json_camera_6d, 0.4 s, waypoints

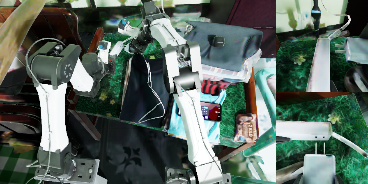R -23 -206 890, -49 16 86, 42 -81 39, 43. L -115 -168 908, 39 -63 67, 92 31 -24, 20. Camera 794, -5 -49 -87
{"right": {"position": [-0.023, -0.206, 0.890], "rotation": [-0.764, -0.557, -0.326, 0.425, -0.815, 0.395], "gripper": 0.043}, "left": {"position": [-0.115, -0.168, 0.908], "rotation": [0.053, -0.711, -0.701, 0.920, 0.308, -0.243], "gripper": 0.020}}

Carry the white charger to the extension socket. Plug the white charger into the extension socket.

{"right": {"position": [-0.023, -0.206, 0.890], "rotation": [-0.765, -0.555, -0.328, 0.423, -0.816, 0.394], "gripper": 0.020}, "left": {"position": [-0.110, -0.165, 0.910], "rotation": [0.051, -0.675, -0.736, 0.924, 0.311, -0.221], "gripper": 0.000}}
